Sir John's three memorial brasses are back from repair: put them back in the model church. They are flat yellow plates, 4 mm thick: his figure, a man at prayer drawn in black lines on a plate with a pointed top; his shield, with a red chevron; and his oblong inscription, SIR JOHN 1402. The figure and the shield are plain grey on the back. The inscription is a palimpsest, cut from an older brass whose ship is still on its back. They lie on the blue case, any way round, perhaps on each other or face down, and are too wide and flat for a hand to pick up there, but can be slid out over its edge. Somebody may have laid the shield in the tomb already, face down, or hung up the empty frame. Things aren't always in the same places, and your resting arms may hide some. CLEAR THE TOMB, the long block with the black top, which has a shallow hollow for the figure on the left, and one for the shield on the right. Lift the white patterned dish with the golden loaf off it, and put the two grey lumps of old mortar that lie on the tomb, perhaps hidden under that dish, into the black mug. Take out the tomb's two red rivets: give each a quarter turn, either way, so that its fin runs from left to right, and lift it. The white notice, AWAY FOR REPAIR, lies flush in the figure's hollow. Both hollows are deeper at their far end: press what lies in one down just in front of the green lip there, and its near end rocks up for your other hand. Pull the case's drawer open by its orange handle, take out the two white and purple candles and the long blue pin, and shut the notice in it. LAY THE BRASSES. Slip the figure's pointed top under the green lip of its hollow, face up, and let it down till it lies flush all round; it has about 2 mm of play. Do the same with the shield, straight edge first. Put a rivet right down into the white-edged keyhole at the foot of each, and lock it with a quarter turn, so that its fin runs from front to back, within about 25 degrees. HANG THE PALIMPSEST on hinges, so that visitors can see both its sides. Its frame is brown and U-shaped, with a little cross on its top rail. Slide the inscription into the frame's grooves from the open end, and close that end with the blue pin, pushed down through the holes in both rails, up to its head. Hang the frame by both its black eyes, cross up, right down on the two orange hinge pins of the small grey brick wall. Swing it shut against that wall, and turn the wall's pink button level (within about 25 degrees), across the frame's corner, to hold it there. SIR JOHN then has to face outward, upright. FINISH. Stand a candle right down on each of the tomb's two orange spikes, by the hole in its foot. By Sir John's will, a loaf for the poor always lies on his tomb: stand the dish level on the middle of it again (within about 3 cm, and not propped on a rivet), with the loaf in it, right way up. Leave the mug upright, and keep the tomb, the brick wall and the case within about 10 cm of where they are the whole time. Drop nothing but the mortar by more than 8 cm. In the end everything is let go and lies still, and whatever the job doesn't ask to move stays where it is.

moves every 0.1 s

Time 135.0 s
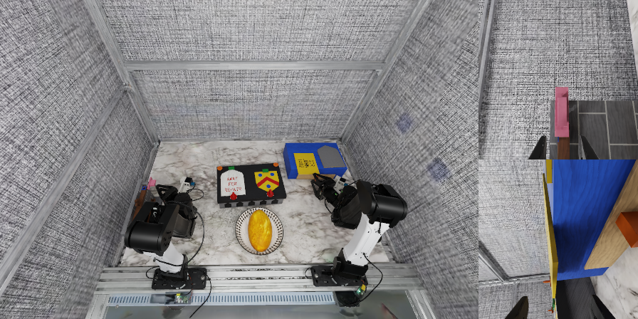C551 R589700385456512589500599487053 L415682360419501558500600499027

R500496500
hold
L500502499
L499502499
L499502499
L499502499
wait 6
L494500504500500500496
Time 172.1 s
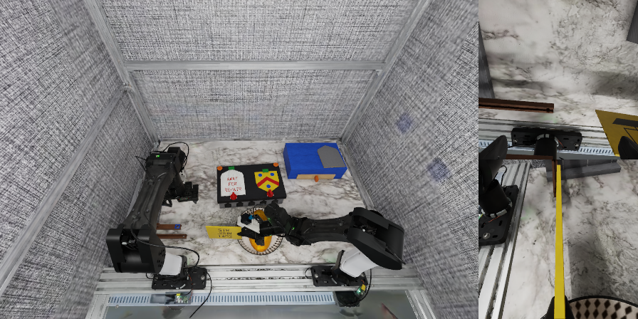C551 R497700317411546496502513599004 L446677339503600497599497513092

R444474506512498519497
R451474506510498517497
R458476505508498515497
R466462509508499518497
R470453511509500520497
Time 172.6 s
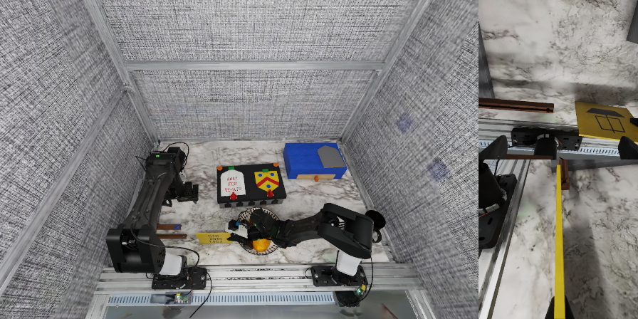C551 R488708316413549494500511599004 L446677339503600497599497513092

R475451510508500520497
R476452510508500520497
R476452509508499520497
R476452509508499520497
R478456508507499518497
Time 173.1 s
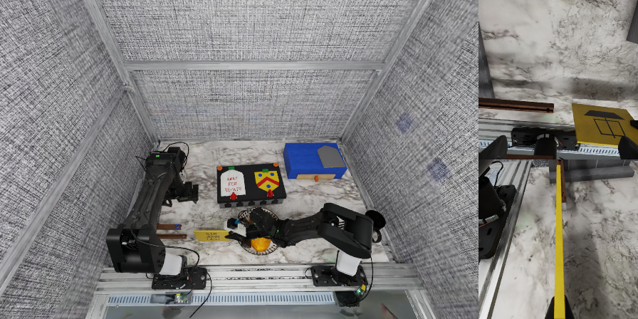C551 R486704317410544496500509600004 L446677339503600497599497513092

R483463506506499515497
R489472504505499512497
R493479502504499510497
R495484501503499508497
R496488500503499506497
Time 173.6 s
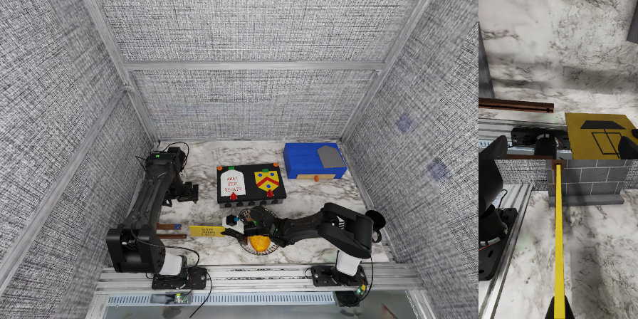C551 R482697318406535497498505600004 L446677339503600497599497513092

R498493500502500503497
R500498500
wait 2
R501502500
R501502500
R501502500
R501502500
R501502500
R501502500
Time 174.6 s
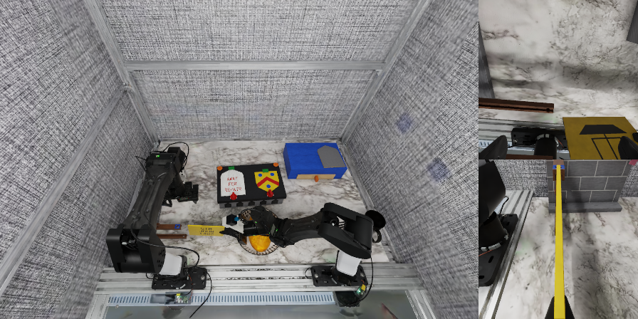C551 R481696318405532497498504600004 L446677339503600497599497513092

R501502500
R501502500
R502502500
R499503500
R496503500
R493504501499499499497
R490504501
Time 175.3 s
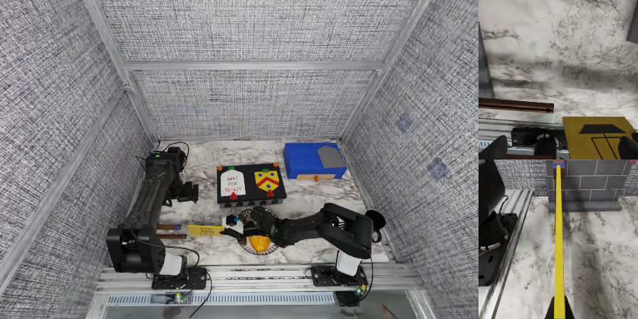C551 R481696318406533497498504600004 L446677339503600497599497513092

R488504502
R487504502
R487504502500498500497
R487504502
R490504502
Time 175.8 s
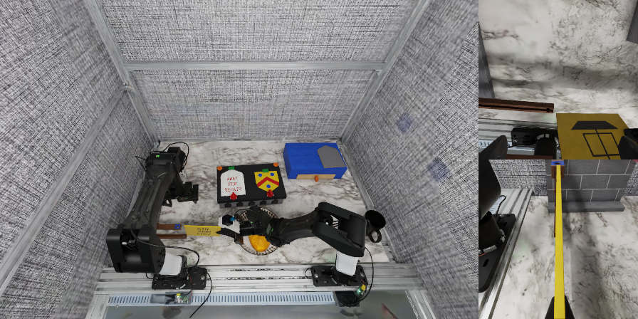C551 R478697318406533496498504600004 L446677339503600497599497513092

R493502500
R495501500
R495501501
R495501501
R495501501
R496501500
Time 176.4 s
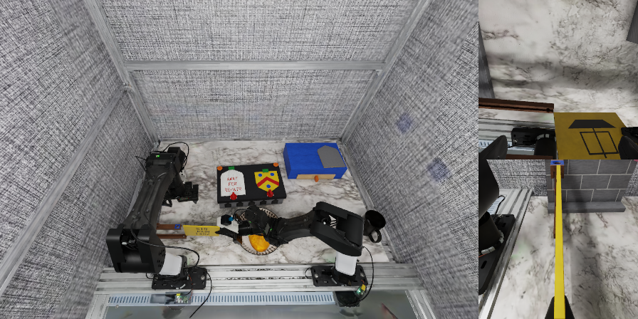C551 R477698319406533496497504600004 L446677339503600497599497513092

R498501499
hold
hold
hold
hold
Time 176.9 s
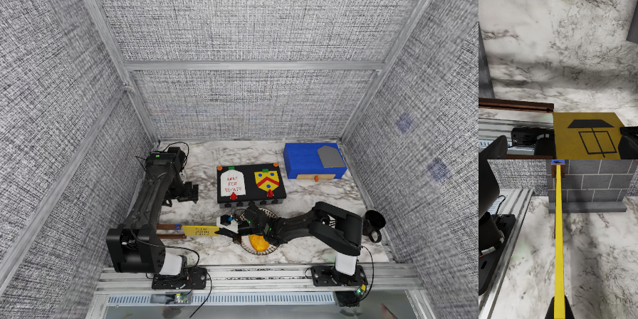C551 R476698318406533495497504600004 L446677339503600497599497513092

hold
hold
R498500500
R497500500
R497500500
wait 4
R501503502
R502505502
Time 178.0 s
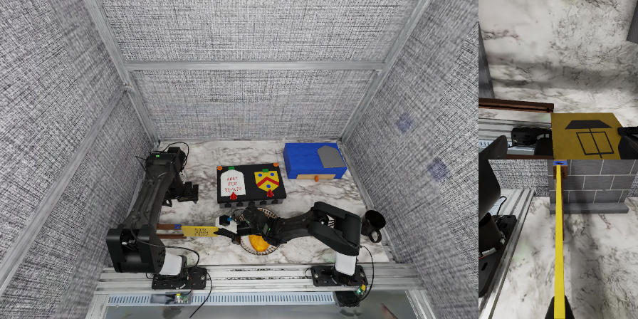C551 R475698318406533495496504600004 L446677339503600497599497513092

R501506502499500499497
R501505502
R500505501499500499497
R500506501
R500506501
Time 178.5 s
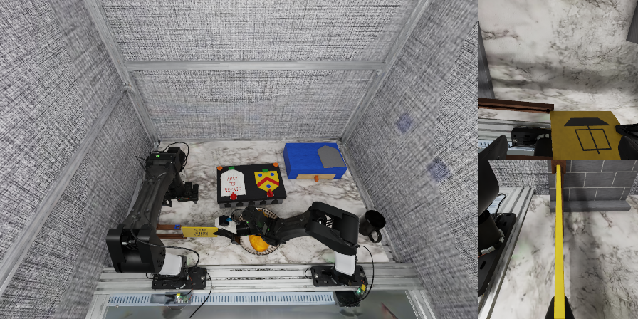C551 R475700318406534494496505600004 L446677339503600497599497513092

R502506501
R502503501
R501501501
R501502501
R501502501
R501501500
R501501500
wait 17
R499502500
R496502500
R494503500
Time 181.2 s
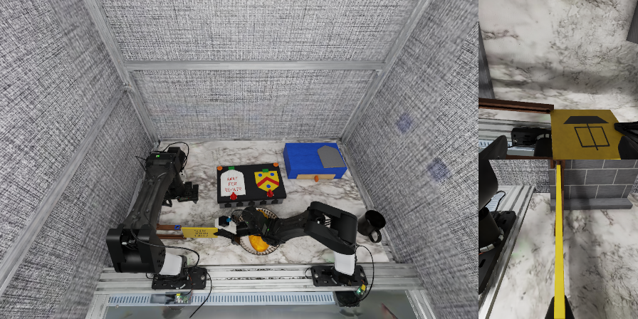C551 R475701318406534494496505600004 L446677339503600497599497513092

R493503501
R494502502
R495502502
R497502501
R497502501
R497502501
R497502501
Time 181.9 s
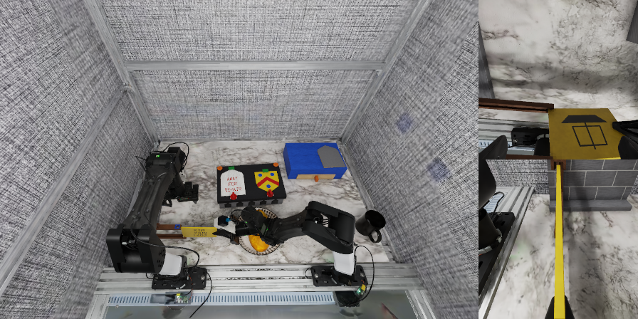C551 R474701319406533494495505600004 L446677339503600497599497513092

R498502501
R499502501
R500502500
R500503500
R500502500
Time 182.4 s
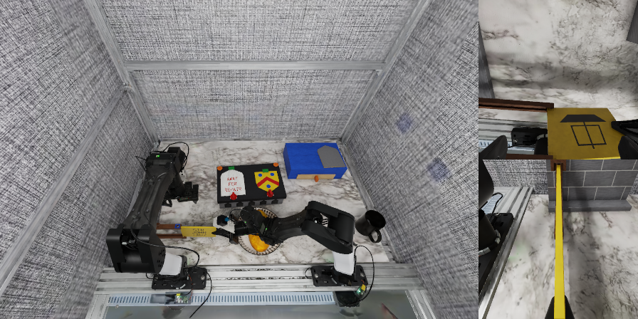C551 R473701319406534495496505600004 L446677339503600497599497513092

R500502500
R501503500
R501503500
R501503499
R501502500
R501503500
R501503499
R501502499
R501502499
R501502500
R501503499
R501502499
R501502500
R501502500
R500506500499501495497
R498510500499502491497
R495508500499502491497
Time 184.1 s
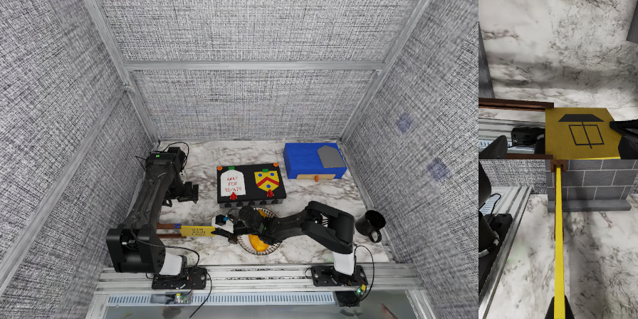C551 R472700319407535495497505600004 L446677339503600497599497513092

R494506499499501491497
R493504499499501492497
R491503499499501492497
R489503499500501493497
R486504499500500494497
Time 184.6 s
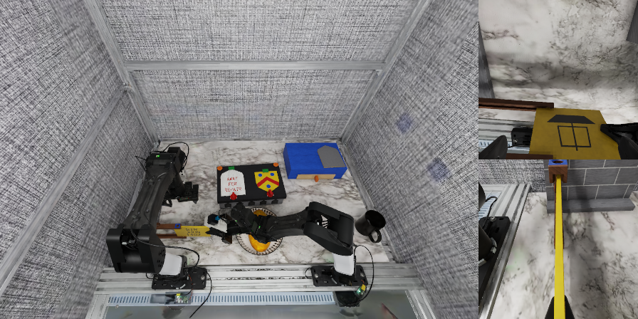C551 R467699318409540496498506600004 L446677339503600497599497513092

R484503500500500495497
R482502501500501496497
R482503501500501497497
R481503501
R480503501
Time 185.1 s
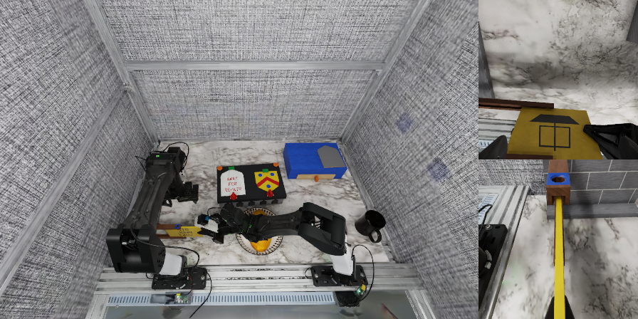C551 R459698318410542496498505600004 L446677339503600497599497513092

R479504501
R479504501
R479504501
R480504501
R480504501
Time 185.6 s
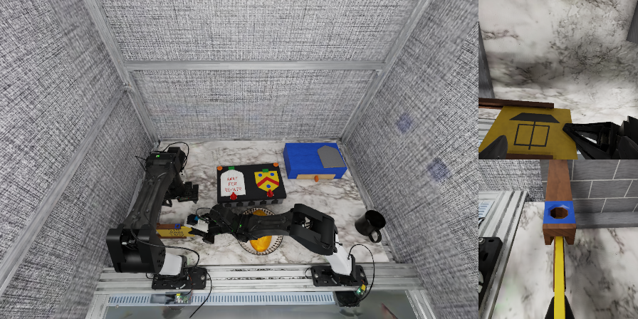C551 R450698318410543496498505600004 L446677339503600497599497513092

R480505500
R479505500
R480504501
R483503501500500499497
R486502501
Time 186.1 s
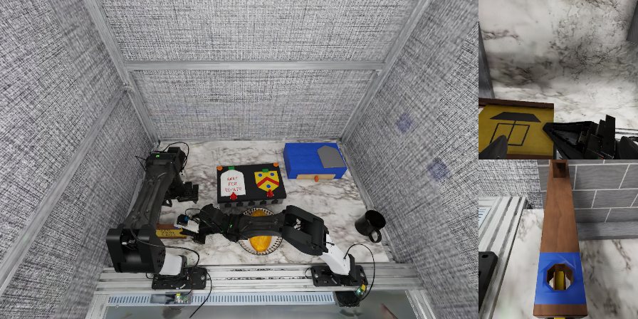C551 R442698317410543496498505600004 L446677339503600497599497513092

R492503501
R493503501
R492503501
R493503501
R492502501500500500497
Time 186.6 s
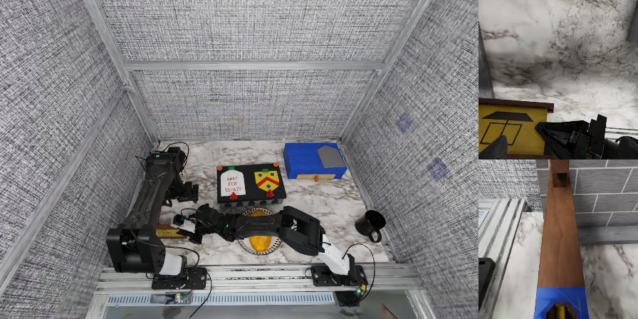C551 R439698317410543496498505600004 L446677339503600497599497513092

R493501501500500501497
R491500501
R493500500
R495500500
R497500501
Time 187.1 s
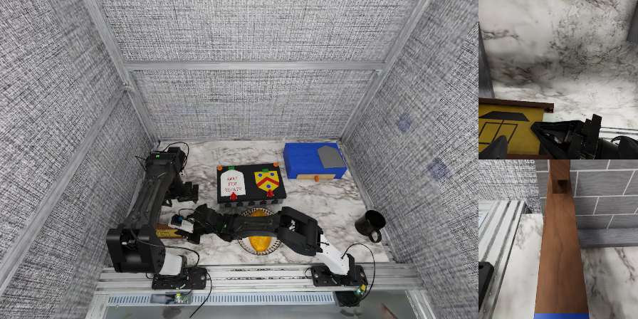C551 R437698317410543496498505600004 L446677339503600497599497513092

R497500501
R497500501
R497500501
R498500501
R498500501
R498500501
R498500501501499501531
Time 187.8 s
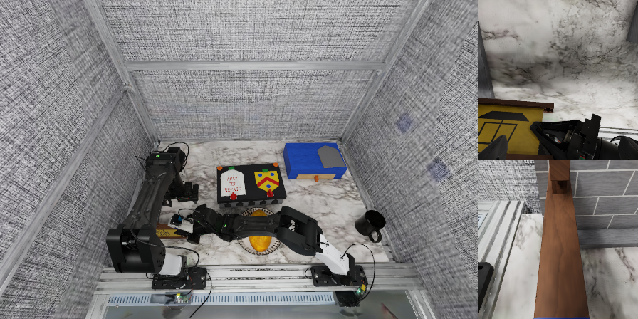C551 R437698317410543496498505600008 L446677339503600497599497513092

R498500501501499501531
R498498501501499502522
R497486501502499504500
R496478501502499506500
R496478501502499506500
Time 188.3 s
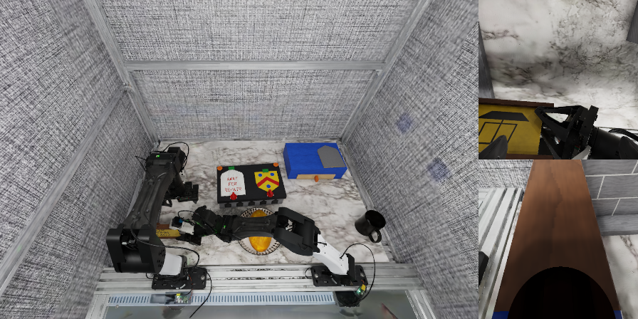C551 R438704317412547495498506600034 L446677339503600497599497513092

R496478501502499506500
R496479500502499506500
R496481499502499505500
R511481499501499504500
R526482500
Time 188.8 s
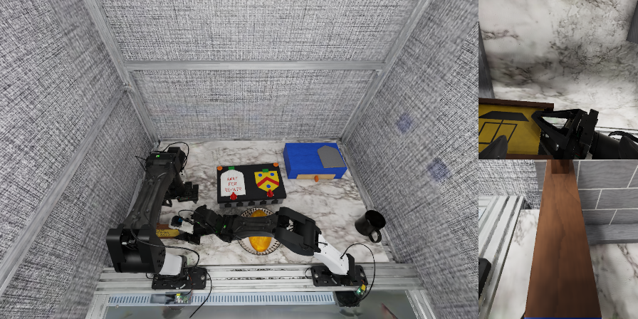C551 R438699317410543495497505600034 L446677339503600497599497513092

R544482499
R552485502
R559487506 L492501499499509498460
R562487507 L485502498498518496460
R559487511500503498500 L479503497498526494460
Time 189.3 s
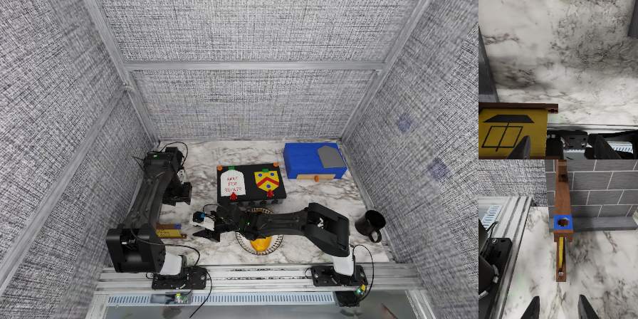C551 R459689318409541496497505600034 L443677339504600497600496504050

R555487514500505498500 L476504496498529493477
R547490523499509496500 L477503494499532491485
R545498529497512493500 L477503493499534490500
R548506537496516491500 L475503492501534490500
R554514542494519489500 L473503492502534489500
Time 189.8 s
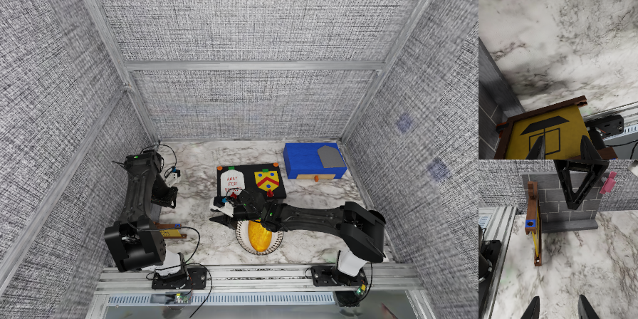C551 R475676329408537508509502600034 L433679336512599493595487472031

R561520546493522488500 L472502492503529489500
R564521548492524488500 L472502491504526489500
R567524546491525488500 L483500494503519491500
R569526545491526488500 L494499497503513493500
R571529542490526488500 L503497499502508495500
